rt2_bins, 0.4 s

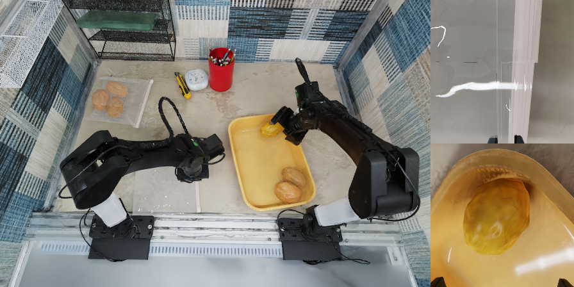R 329 -223 101, 31 24 -92, -56 -74 -38, 79. L 173 83 25, 7 2 -100, 10 -100 -1, 9. Camera -108 20 832, 46 -1 -89, 1 -100 2

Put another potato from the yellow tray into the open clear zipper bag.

0 142 134 95 128 121 122 40 157 127 178 105 127 126 255
